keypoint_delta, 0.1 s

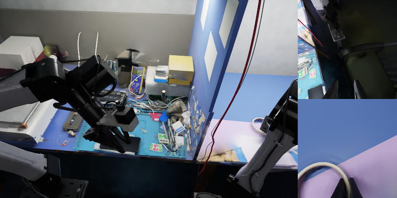R 542 696 546, 37 72 59, 84 1 -54, 10. L -65 438 290, 61 72 -34, -47 -1 -88, 28. Camera 709, 0 69 72, 100 0 0

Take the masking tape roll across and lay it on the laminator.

R498469497507501494495501502 L500500500502500504498500496
